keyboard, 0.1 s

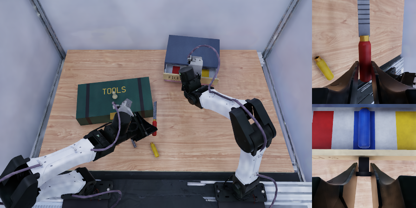R 148 860 639, 12 50 86, 99 0 -14, 20. L -27 829 388, 62 50 61, 63 -77 -1, 19. Camera 974, -1 85 52, 100 1 0

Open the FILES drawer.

R> a1 s9 x11 L> x19
